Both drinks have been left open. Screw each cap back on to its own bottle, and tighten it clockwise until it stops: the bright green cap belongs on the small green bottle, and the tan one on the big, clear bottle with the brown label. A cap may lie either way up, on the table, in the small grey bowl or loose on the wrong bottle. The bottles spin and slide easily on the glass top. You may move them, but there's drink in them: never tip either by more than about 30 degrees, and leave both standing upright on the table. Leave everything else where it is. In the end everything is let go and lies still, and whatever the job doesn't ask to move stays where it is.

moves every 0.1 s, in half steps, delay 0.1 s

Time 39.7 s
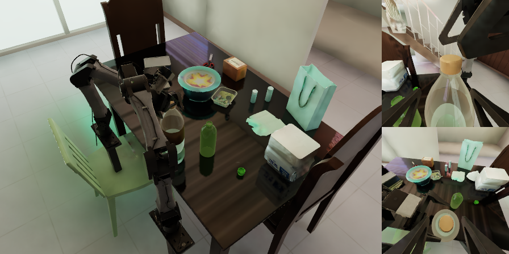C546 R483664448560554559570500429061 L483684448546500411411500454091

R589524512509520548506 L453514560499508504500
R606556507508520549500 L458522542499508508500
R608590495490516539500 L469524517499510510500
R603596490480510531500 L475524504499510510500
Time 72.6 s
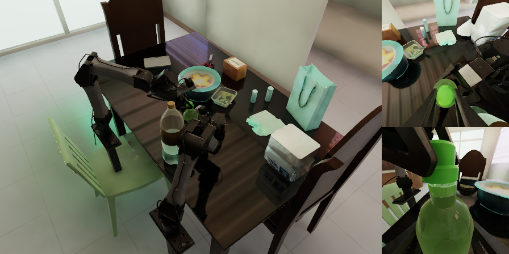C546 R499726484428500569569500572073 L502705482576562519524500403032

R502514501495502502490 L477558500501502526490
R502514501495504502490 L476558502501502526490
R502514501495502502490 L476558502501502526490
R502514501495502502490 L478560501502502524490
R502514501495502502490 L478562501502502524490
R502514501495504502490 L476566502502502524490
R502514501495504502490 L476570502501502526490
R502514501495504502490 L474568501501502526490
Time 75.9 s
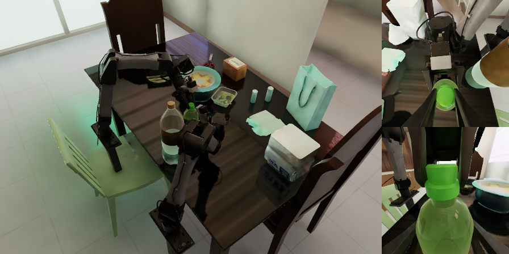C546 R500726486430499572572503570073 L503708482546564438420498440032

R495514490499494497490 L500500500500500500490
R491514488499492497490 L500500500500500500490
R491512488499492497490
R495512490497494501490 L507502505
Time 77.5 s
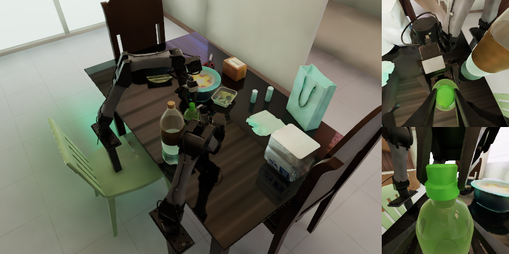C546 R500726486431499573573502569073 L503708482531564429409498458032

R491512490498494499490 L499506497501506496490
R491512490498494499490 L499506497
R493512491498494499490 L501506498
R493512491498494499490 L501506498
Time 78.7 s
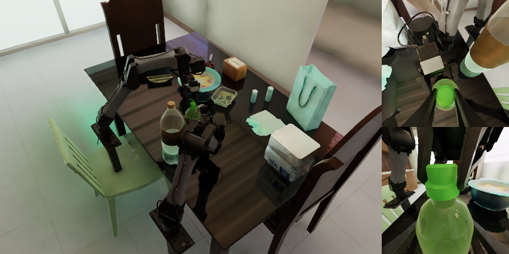C546 R502726487434500575575503566073 L504708483525564427406498466032

R481514481498484499490 L493508489504512495490
R481514481498484499490 L493508489504512495490
R481514481498484499490 L493508489504512495490
R481514481498484499490 L493508489504512495490
R479514480498484499490 L493508491504512495490
R481514481498484499490 L493508491504512495490
R488510487498488499490 L496506492503506497490
R494508494498492499490 L501504496502500501490
R494508494498492499490 L501502498502496501490
R494506494498492499490 L502502501501494503490
R494506494498492499490 L503502499501494503533
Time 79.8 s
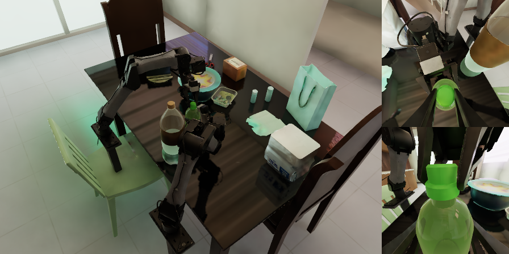C546 R502726487434500575575502566073 L504708483525564427406499467032

R494506494498492499490 L503502499501494503533
R494506494497494501490 L504498499502494501523
R495506496496494501490 L508484501499494496500
R497506497496494501490 L510478501498494493500
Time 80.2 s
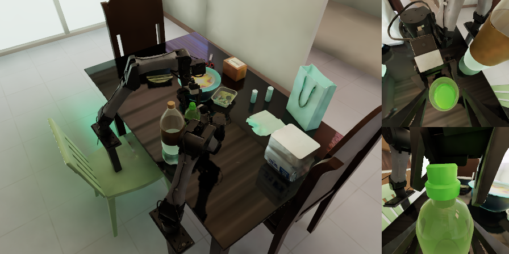C546 R501726487433499574574501567073 L503711483522566428406495467063

R497506497495496502490 L511478500498494493500
R497506497495496502520 L509478499498496493500
R497506497495496502520 L506478500498498493500
R498506495495496502516 L503478499498498493500
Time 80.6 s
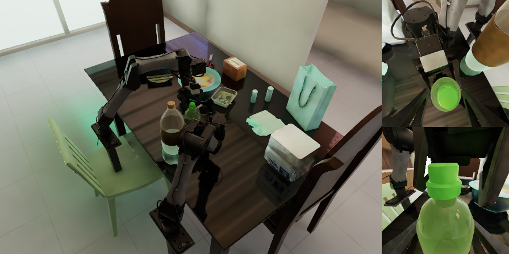C546 R501727487433501574574501567083 L504711483523566429406495465063

R499486497 L501480498498500493500
R499472497506498500500 L501480498498500493500
R499470497507498498500 L499480497
R499472497507498498500 L497478497
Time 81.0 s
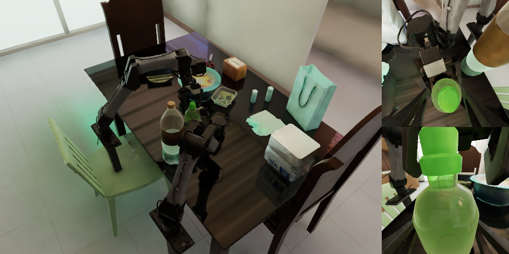C546 R501731487432503574574506567091 L505710483524566429407496465063

R499472497507498498500 L494478498499500497500
R508472484507496498500 L496476499
R520472469507494498500 L498472499
R539476448508496496500 L498460499498496499500
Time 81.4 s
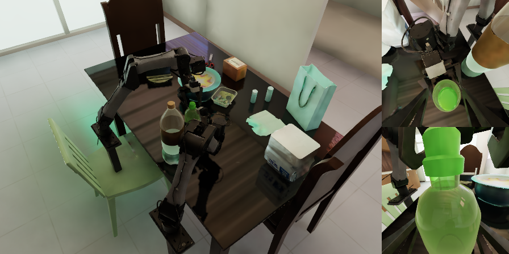C546 R501730486431502572572506569091 L505707483527565429406500465063

R561480430507498498500 L494462498497494503500
R559486436505502498500 L491474497495492507500
R543488449505502498500 L490474499496494505500
R517486470506498496500 L490484499498496506500
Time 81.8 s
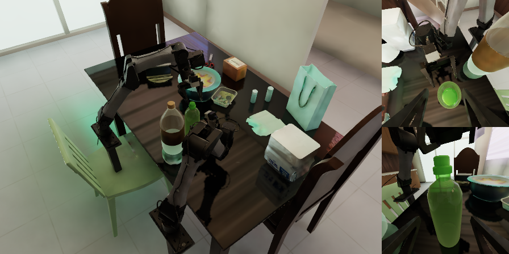C546 R511729478432501574573506568091 L506701483531564430407503463063

R502488484506498496500 L490486499
R497488490504498495500 L490490499
R496490492504498495500 L490494499
R498490495 L490494499
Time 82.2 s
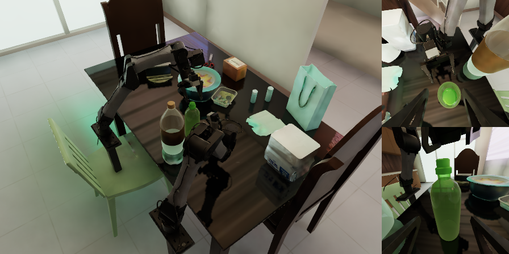C546 R512728475432500573573505568091 L506700483531564430408503462063

R498496495 L490496499
R499500496 L492496499
L494498500
L494502500
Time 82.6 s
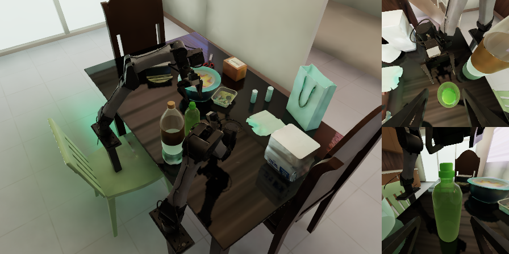C546 R511727475431500572572502569091 L506698483532564430408504461063

L492508499497500508500
L492512499497500508500
L492510499497500508500
L492510499497500508500
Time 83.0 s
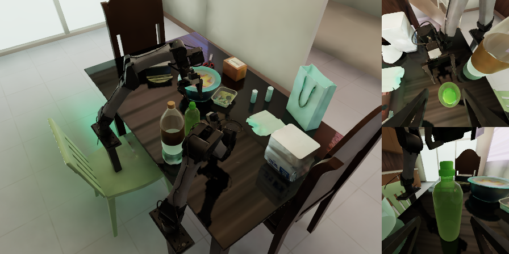C546 R511727475431501572572504569091 L506697483532564430408505462063

L492510499497500508500
L492510499497500508500
L492510499497500508500
L492510497497500508500
L491510497497500508500
L492508497497500508500
L494504498
L494500498
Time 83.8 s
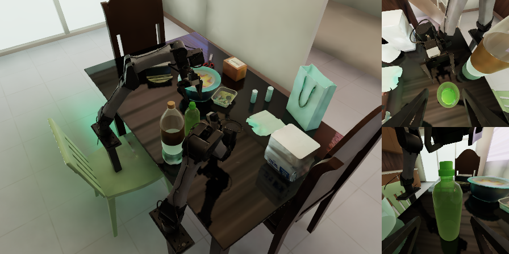C546 R511727475431501572572504569091 L506699483531564430408503461063

L494500498
L494500498
L494502498
L494502498
L494500500
L494502498
L494500498
L494500498
L494500500
L494502500
L494504498
L492504497
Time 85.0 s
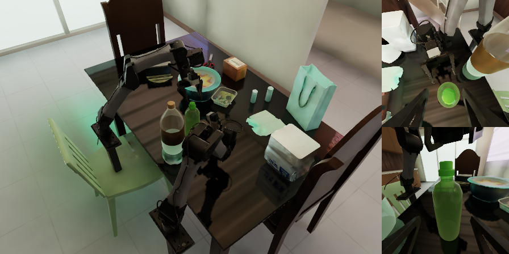C546 R511727475431501572572504569091 L506698483532564430408503462063

L492504497
L492504497
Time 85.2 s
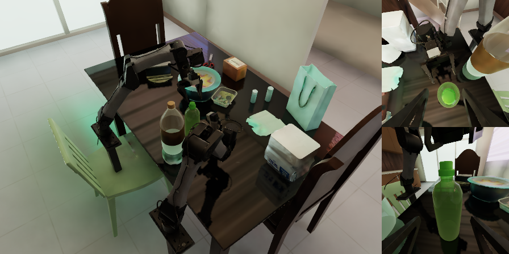C546 R511727475431501572572504569091 L506698483532564430408503462063

done
